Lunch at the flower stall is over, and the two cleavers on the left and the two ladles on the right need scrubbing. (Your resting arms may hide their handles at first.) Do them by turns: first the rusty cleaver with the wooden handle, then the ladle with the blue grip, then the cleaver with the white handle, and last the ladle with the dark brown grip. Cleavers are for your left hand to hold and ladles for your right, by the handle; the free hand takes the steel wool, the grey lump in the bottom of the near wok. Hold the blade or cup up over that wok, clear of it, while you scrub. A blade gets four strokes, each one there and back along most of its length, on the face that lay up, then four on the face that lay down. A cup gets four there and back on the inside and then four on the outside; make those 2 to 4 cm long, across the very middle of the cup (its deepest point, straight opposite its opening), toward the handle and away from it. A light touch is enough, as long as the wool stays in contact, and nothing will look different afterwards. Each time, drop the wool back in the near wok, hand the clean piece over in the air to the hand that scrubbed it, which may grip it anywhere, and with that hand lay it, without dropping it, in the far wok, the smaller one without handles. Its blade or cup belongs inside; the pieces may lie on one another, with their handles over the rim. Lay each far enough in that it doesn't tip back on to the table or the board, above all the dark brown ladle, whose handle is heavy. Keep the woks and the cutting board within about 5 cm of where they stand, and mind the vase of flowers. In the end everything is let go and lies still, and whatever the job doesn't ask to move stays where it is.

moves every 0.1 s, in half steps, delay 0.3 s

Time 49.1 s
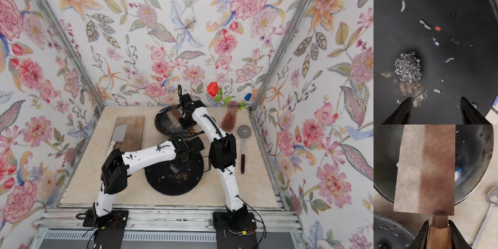C551 R500687400486594531587496550029 L494696346498596530575482563062

R497504504 L445516475488498527500
R499504503 L454506479493498520500
L466502484495498516500
L476498490497498511500
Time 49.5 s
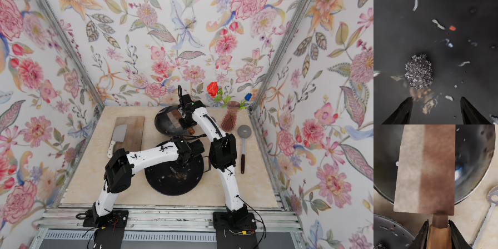C551 R500687400487594531587496550029 L491701344490596525577492564062

L488494495
L497494499
L503494501
L504496503
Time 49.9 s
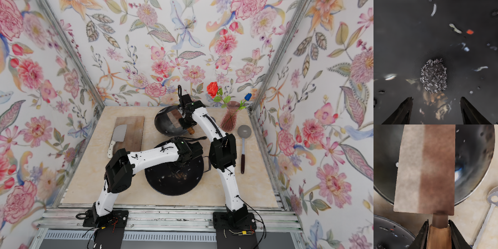C551 R500687400486594531587496550029 L486702342482596522577500564062

L506496503
L506496503
L506496503
L506496503
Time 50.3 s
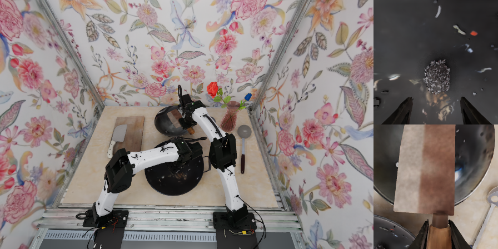C551 R500687400486594531587496550029 L485702342481596521576501565062

L506496503
L504498503
hold
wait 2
R504518500494500506490
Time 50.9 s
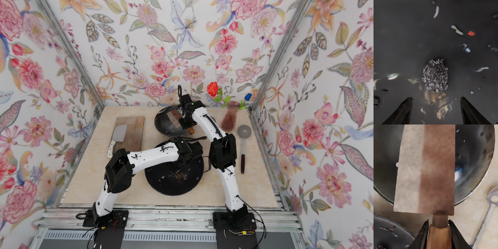C551 R500687400486594531587496550029 L486701342481596522576500565062

R507534501489502513490
R509550500485504518490
R511554503484504520490
R508548507491504516490
R499544510496502514490
R493536508499500510490
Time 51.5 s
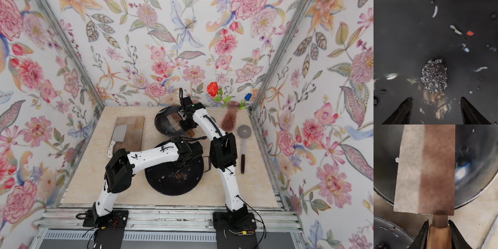C551 R501693399483595525587503549029 L486701342482596522576500565062

R490526508502498508490
R491514509502498508490
R495510507
R496506505
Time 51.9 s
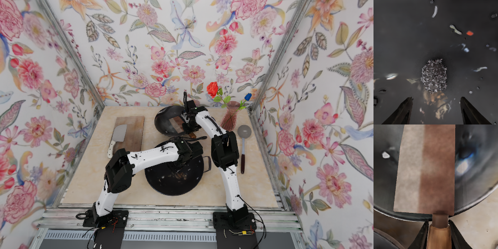C551 R503701399479595522588508547029 L486701342482596522576499565062

R496506502
R498506501499498503523
R500508500499498503523
R499508498499498503519
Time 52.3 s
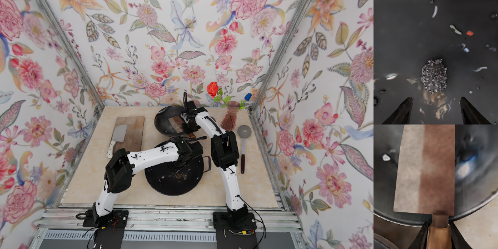C551 R502702400478595523588509547029 L486701342482596522576499565062

R506512490493500499500
R506512485492500498500
R506512485492500498500
R508502482492500498500
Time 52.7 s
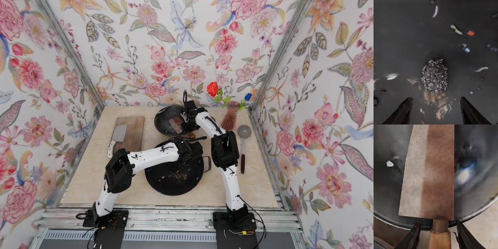C551 R501701402476593526587510548051 L486701342482596522576500565062

R512492480492500498500
R515468478494500497500
R518448474
R537428475499502498500
R552412478505506502500
R570418477508512502500
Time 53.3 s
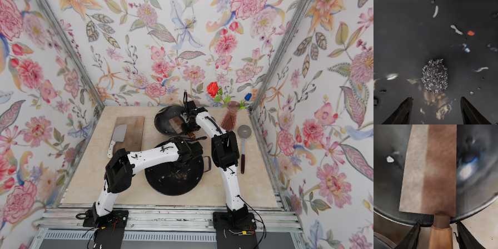C551 R502701398477595521587511547051 L486702342482596522576500565062

R581438469504514500500
R581472464503516496500
R579494465503516496500
R575512466503518494500
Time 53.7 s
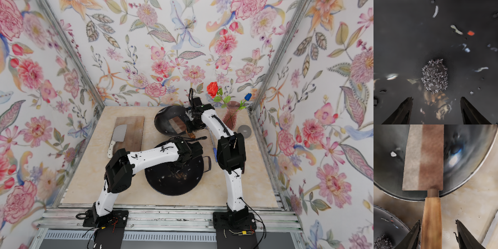C551 R510691395476594524589512543051 L486702342482596522576500565062

R574514473508520493500
R571518479513522491500
R570522482515524490500
R569526485517524489500
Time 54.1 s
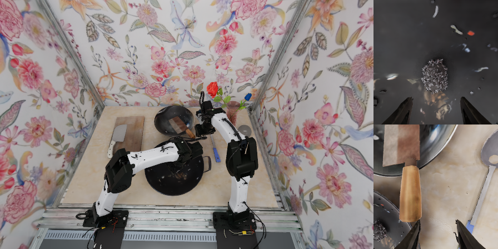C551 R522691386479595522593513535051 L486702342482596522576500565062

R568526490517524489500
R549512502515518490500
R544510505515516490500
R540508506515514490500
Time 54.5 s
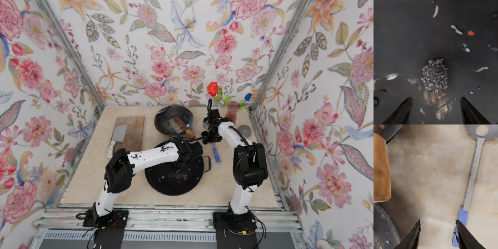C551 R533699378484595525596509525051 L486702342482596522576500565062

R544514496513514491500
R539508501511512491500
R535502506511510491500
R528500510511508491500
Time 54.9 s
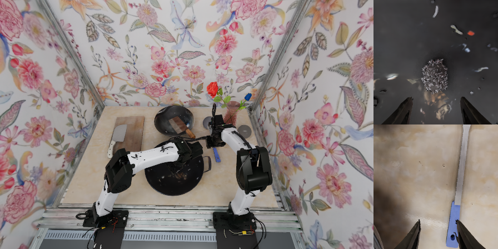C551 R538703375488595528598506520051 L486702342482596522576500565062

R526500506510508492500
R525500504507508492500
R525500504507508492500
R527500503507506492500
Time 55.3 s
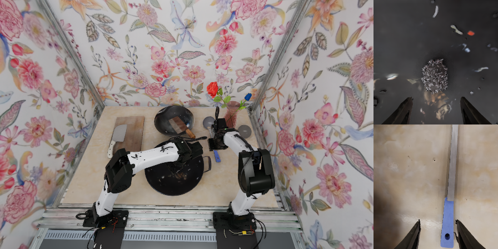C551 R541705374490595531598505517051 L486702342482596522576500565062

R526500502507506492500
R523496505507506492500
R518494508507504492500
R515492510508504493500
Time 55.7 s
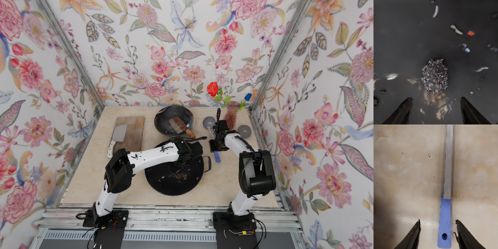C551 R543706373491595531599504516051 L486702342482596522576500565062

R514492508505504493500
R514492508505504493500
R514492508505504493500
R511492508504504495500
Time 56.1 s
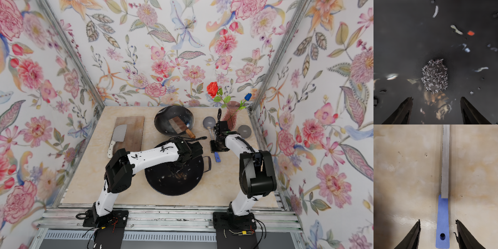C551 R544707373491594532599504515051 L486702342482596522576500565062

R508492507
R505496504
R502498504
R499498503
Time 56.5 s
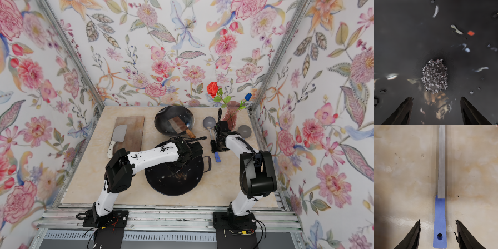C551 R545706373494594533599501514051 L486702342482596522576500565062

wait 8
R500522512 L495522503500510500500
R501544522500502500500 L488546507500518500500
R499562528 L488562511500516500500
R499578523 L499566523503512496500
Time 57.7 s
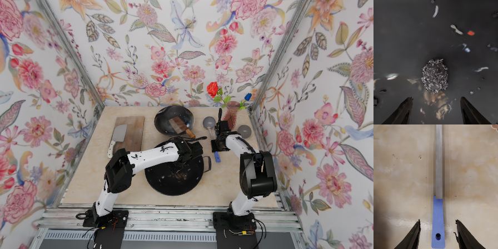C551 R546706374495594534599501513051 L486702342482596522577500564062

R500568516 L507552530505506493500
R500556512 L507544530505504493500
R500546504 L507530521
R501542497 L507522517
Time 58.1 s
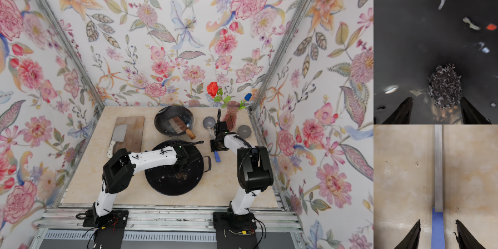C551 R546712378495593535599501512051 L482710341481596522581502559062

R501538490495500498500 L507516512
R502536487492500498500 L503514510
R503536485492500498500 L500514509
R504534482490500499500 L499514507
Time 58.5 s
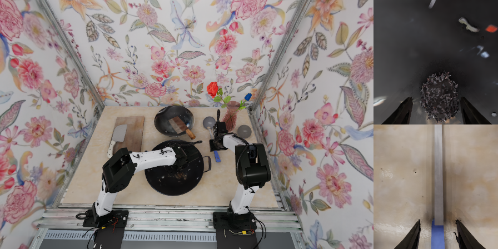C551 R545715381494592538599501512051 L483713343485596524581499558062

R504534482490500499500 L497514506
R503534480490500499500 L498514505
R504532482490500499460 L496514502497500504460
R502520487495500498460 L497512499497500504460
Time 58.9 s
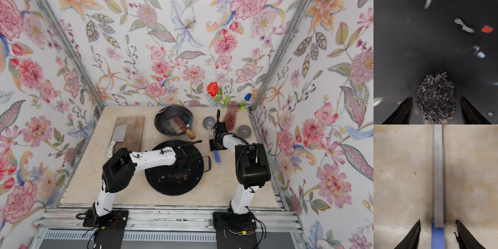C551 R545715381494592538599501512051 L484713344486596524582498558062

R501510493497500499469 L500504500499500503460
R501510493497500499483 L500502500499498503469
R501510493495500498483 L500502500499498503469
R501510493495500498483 L500502500501498502469
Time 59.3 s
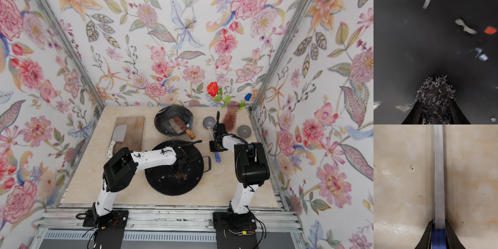C551 R546718380495593536599501512018 L483714344485596524582499558032

R501496497497500499490 L500492500
R500482500500500500490 L500480500
R500458504502500499490 L497458499
R499432510504500500490 L497436499
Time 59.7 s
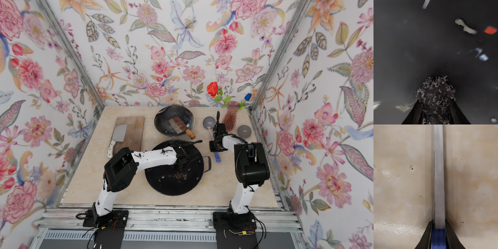C551 R546718380495593536599501512018 L483714344484596523582499558032

R499410494508496498490 L500418500503500496490
R500392479513494495490 L503408501505498493490
R500382463520490491490 L502404499505498488490
R498382460526486490490 L502396499506498483490
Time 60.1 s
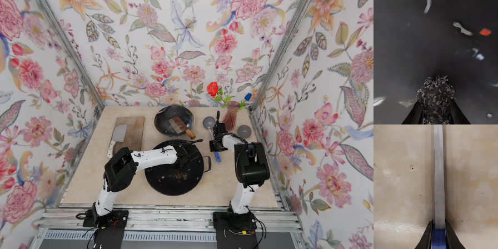C551 R546716379495594534599501512018 L484711345483596523582501558032

R494396451526482486490 L506392499510498476490
R492406448526480481490 L509392500511498474490
R490412444526480477490 L513398502511498471490
R491412446529480475490 L515400503511498471490
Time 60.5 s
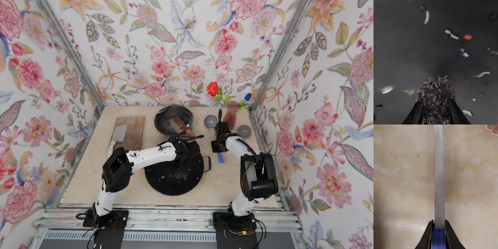C551 R547705371498593537599497514018 L484703345485596524582498558032

R489414447528478473490 L517404502512496468490
R488418445529478470490 L518404504514496467490
R484424442527478469490 L520406503515496464490
R485428440524478469490 L521406505516496464490
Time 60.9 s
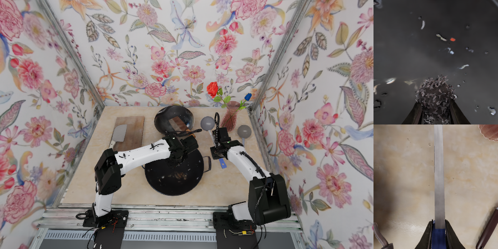C551 R545696360503590544596485524018 L486693346494596528581488558032

R484438438521478468490 L524412507516494464490
R482446434518478467490 L524416507519494464490
R478458432514478467490 L524426507518494467490
R478464432512480468490 L523430505521494468490
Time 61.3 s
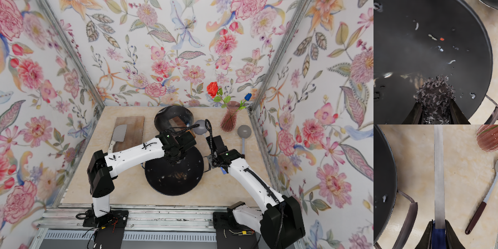C551 R540689349509585551588469536018 L487685346503595532579478558032

R480472435512484473490 L520442503523492471490
R481478437512488477490 L518450504525492475490
R495476462513496486490 L518454504522494479490
R497484470511502491490 L516460505522492481490
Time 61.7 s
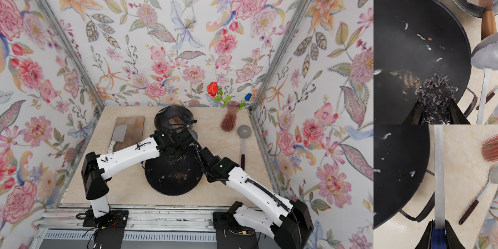C551 R533687336513583554572454552018 L489679347512592538574466558032

R495488475511504496490 L513464507523492483490
R486488474512500498490 L510466506524492485490
R489486481512502500490 L509462504522492486490
R495482487512506505490 L508462507522492486490
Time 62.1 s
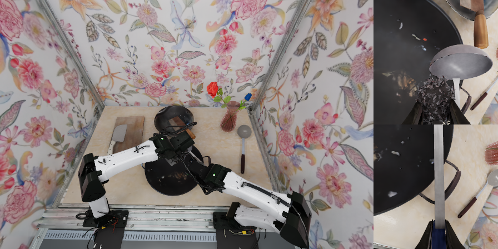C551 R530688327518581555561447559018 L491680347514589544571460558032

R498478488512508505490 L506464506520492487490
R496478489513506507490 L503470505518494488490
R495476491513506507490 L503470505518494488490
R496474493513506507490 L503468505518494488490
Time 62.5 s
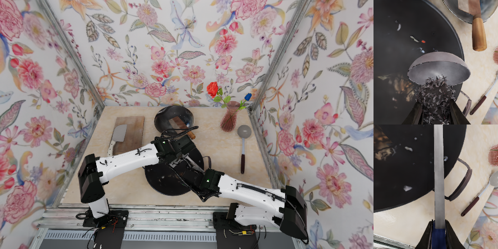C551 R527690322518581555559446560018 L491681348512586549570457557032

R497474495513506507490 L505466504518494488490
R494474494513504507490 L505464504518494488490
R495472498514504508490 L504464503516496487490
R497472504513504507490 L504462503514496488490
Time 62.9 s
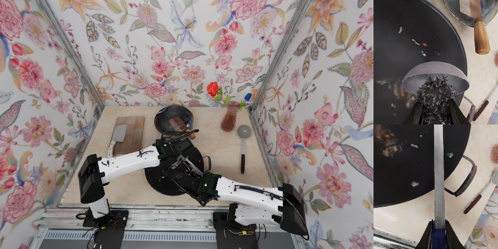C551 R526690319518582555560446560018 L491684348510585552570457557032

R499470510513504507490 L505458502513496486490
R500470512513504507490 L507456501513498486490
R498470513513502507490 L507458501511498487490
R498470513513502507490 L506458499511498487490
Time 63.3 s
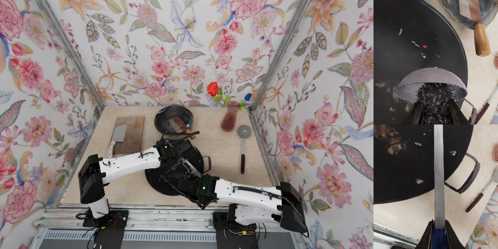C551 R526691317518582555560446559018 L491685349509583554570456556032

R497472511511502508490 L504462500508498489490
R495476507508500507490 L503476501505498493490
R496482505506500506490 L501492502
R496492502
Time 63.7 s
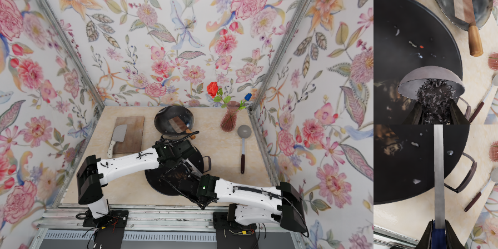C551 R526690318519580557561445557018 L491681349511581557568451555032

hold
hold
hold
L510526510496500493490
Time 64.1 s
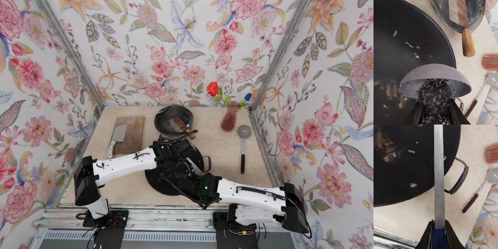C551 R526687319517579559563445555018 L491679349513580559566449555032

L521550521492500486490
L508552523491500487490
R499502498 L496544525489500492490
R504502495496500497490 L479516521492498498490
R510504492495500496490 L470496512495500503490
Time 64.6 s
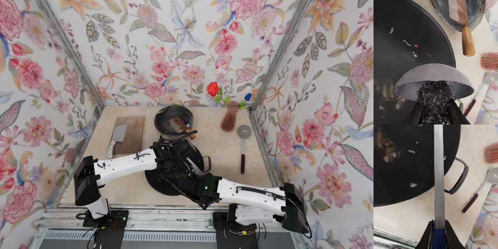C551 R526687319517579559563445555018 L492681350515579559564447555032

R511506491494500494490 L474486503498502501490
R510506490493502495490 L475476500
R503504496497500499490 L490502503
R494502501499500503490 L505530509
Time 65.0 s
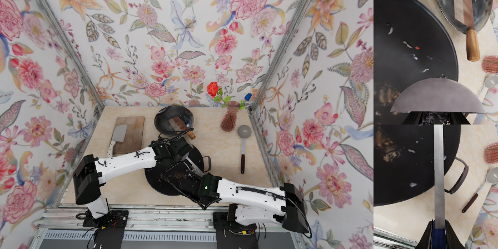C551 R526687319517579559562445555018 L491683352517580557562446558032

R491502505502498504490 L516540509496500502490
R488500507 L526546506
R488500507505498504490 L527542499
R488500507505498504490 L527532494496502502490
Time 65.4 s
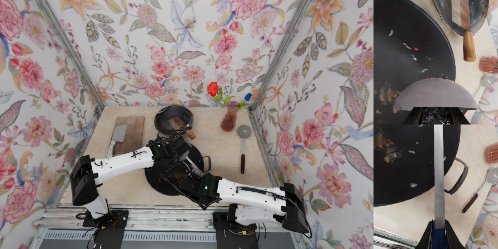C551 R525687319517579559563445555018 L490682352518580558561445557032

R496502502500498500490 L505516504
R506504499497500495490 L486500512499500503490
R511506494495500496490 L472494511498500505490
R511508491494500494490 L459486509497500506490
